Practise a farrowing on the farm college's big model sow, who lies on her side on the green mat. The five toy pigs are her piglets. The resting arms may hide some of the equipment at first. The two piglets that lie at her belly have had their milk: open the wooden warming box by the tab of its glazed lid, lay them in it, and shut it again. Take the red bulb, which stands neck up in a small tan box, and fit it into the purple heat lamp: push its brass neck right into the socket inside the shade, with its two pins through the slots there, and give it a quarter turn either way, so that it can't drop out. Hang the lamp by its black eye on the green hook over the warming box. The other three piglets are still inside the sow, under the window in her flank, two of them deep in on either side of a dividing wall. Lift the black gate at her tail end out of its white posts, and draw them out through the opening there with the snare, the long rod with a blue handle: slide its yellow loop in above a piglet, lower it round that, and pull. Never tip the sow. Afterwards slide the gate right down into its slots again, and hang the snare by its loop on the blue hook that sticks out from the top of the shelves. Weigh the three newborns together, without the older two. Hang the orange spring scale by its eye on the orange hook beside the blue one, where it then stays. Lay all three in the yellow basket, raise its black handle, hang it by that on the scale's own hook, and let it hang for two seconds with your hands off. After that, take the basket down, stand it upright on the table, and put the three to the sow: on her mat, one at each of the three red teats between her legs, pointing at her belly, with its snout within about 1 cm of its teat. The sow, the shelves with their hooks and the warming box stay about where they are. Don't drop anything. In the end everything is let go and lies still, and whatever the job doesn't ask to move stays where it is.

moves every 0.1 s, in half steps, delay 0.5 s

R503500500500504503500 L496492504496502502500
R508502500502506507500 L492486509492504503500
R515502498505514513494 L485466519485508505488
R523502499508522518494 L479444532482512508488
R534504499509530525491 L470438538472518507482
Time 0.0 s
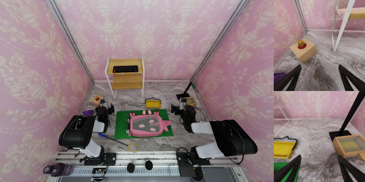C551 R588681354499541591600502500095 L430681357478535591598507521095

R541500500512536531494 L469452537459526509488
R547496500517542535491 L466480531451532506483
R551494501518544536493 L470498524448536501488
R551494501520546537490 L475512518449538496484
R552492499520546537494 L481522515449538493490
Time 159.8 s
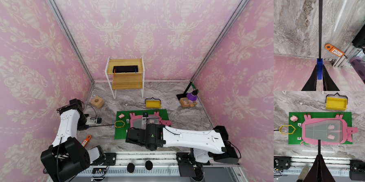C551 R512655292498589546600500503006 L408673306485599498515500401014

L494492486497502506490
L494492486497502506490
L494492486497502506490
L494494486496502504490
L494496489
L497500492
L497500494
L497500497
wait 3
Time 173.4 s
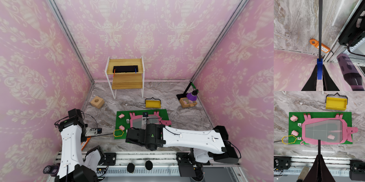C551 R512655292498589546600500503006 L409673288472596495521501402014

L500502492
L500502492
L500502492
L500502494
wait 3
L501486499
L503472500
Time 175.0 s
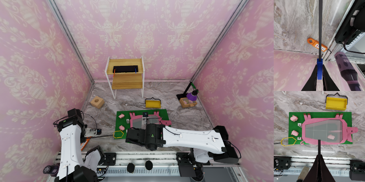C551 R512655292498589546600500503006 L410669286472596492521498402014

L494510563515504492490
L495506558514506494490
L495508558512506492490
L496504548511504494490
L496500545513504495490
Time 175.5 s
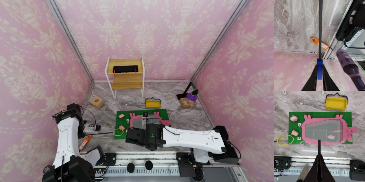C551 R512655292498589546600500503006 L409667291476596489519493402014

L496498543513504495490
L497500544510504495490
L499502543510504495490
L499502543510504495490
L499502540511504494490
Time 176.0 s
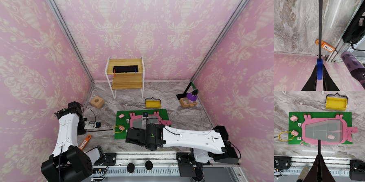C551 R512655292498589546600500503006 L408671297479597491517494402014

L499498537510504495490
L500496533510504495490
L503494530508504497490
L502492527508502497490
L501494525508502497490
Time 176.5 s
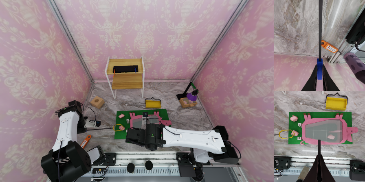C551 R512655292498589546600500503006 L407672300481598492516495401014

L501494525508502497490
L502494524508502497490
L502494524508502497490
L502494524508502497490
L501494523508502497490
L501494523508502497490
L502494524508502497490
L502494524508502497490
L504494523508502497490
L504494523507502498490
L502494524507502498490
L501494523507502498490
L501494523507500498490
L501494523507500498490
L501494523507500498490
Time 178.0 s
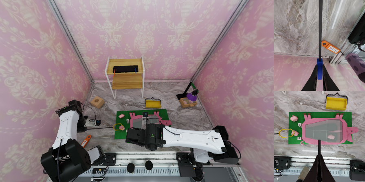C551 R512655292498589546600500503006 L407673302482598493515496401014

L501494523507502498490
L501494523507502498490
L502494518507500498490
L502496515506500497490
L502496515506500497490
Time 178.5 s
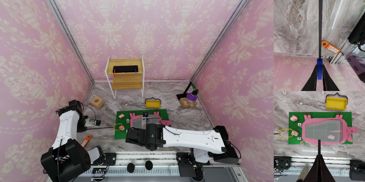C551 R512655292498589546600500503006 L407673302482598493515496401014

L502496515506500497490
L502496515506500497490
L508506515505502494490
L516518512505504491490
L523532510505504488490
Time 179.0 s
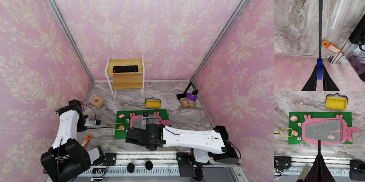C551 R512655292498589546600500503006 L407672302481598494515496401014

L530544506504506484490
L531546504504506484490
L527544506504506487490
L520540508504504490490
L513540507501504493490
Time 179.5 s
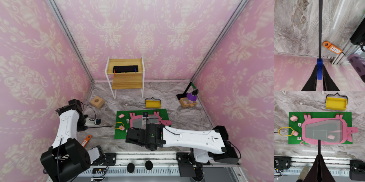C551 R512655292498589546600500503006 L407673304483598496514498401014

L509540505503502494490
L507540504
L507536504
L506532505
L506522505
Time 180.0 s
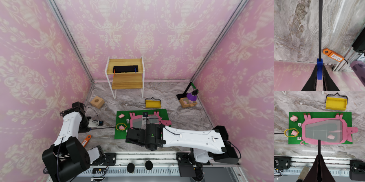C551 R512655292498589546600500503006 L411680304489599497512498401014

L506516503
L499508501500500497490
L489504500499496499490
L482504508499494499490
L475500518500492500490
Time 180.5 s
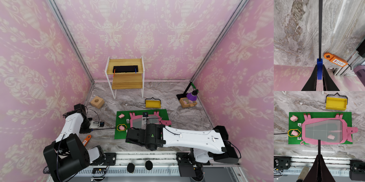C551 R512655292498589546600500503006 L411686304490599497512499401014

L474500534503494500490
L476502543504496498490
L481504547504496498490
L482506549504496496490
L486504544506496497490
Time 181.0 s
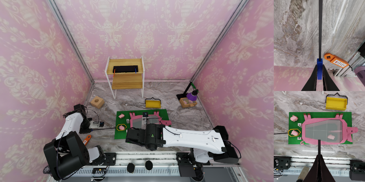C551 R512655292498589546600500503006 L410687304490599496514497401014

L489504541504494496490
L494504533504494496490
L497504530504496496490
L501502520504496496490
L502500513504496496490
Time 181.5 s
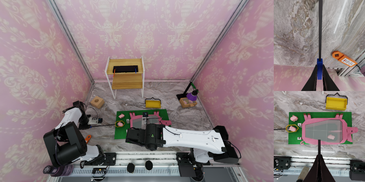C551 R512655292498589546600500503006 L406688311491599495515497401014

L503486511
L506474508504498498490
L509450505
L511434500500496500490
L516430485501498501490
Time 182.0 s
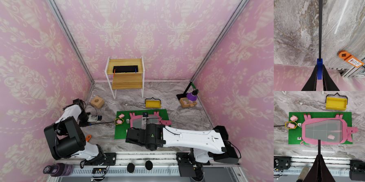C551 R512655292498589546600500503006 L404688316492600496516497401014

L522436471
L525462452497502503490
L525480450496502502490
L522494452493504502490
L517502461492502500490
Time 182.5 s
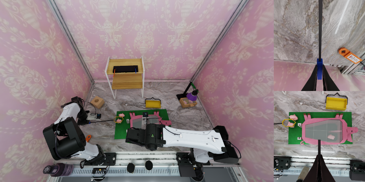C551 R512655292498589546600500503006 L404682318491600498516499401014

L513502468494502500490
L510502471496504502490
L513502468
L512500470
L512500470497504503490
